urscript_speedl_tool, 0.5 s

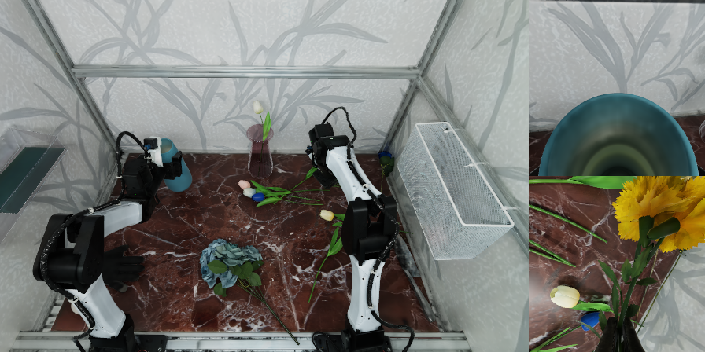R 240 733 591, 37 89 28, 76 -46 46, 3. L -325 672 654, 12 11 99, 99 0 -12, 80. Camera 885, 0 77 64, 100 0 0

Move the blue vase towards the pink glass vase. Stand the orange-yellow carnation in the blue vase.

speedl(in_tool([0.000, 0.000, 0.000, 0.00, 0.00, 0.00]), a=5) # right
rq_move(255) # right
speedl(in_tool([-0.005, 0.119, 0.001, -0.17, 0.00, 0.02]), a=5) # left
rq_move(150) # left
